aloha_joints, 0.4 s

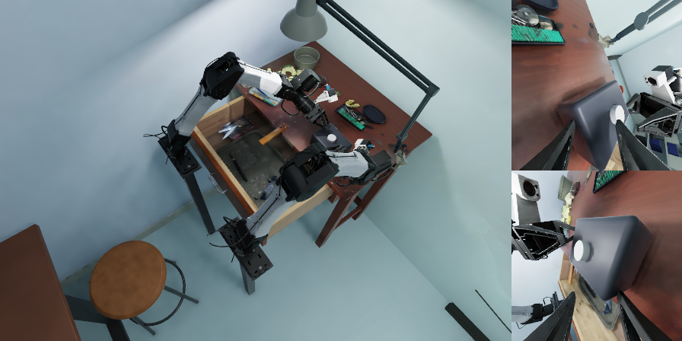R joints -9 122 86 -44 -55 -11, 440 -159 76, 22 80 -56, 23 -60 -77, 58. L joints -17 131 95 -10 43 -21, 508 -45 81, 29 -80 -52, -38 -60 71, 56. Camera -129 -483 1002, 29 41 -87, 81 -58 -1
[-0.295, 2.291, 1.666, -0.175, 0.755, -0.374, 0.60, -0.153, 2.132, 1.504, -0.775, -0.966, -0.198, 0.61]

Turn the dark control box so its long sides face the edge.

[-0.294, 2.289, 1.653, -0.194, 0.738, -0.365, 0.60, -0.159, 2.123, 1.518, -0.778, -0.950, -0.216, 0.61]
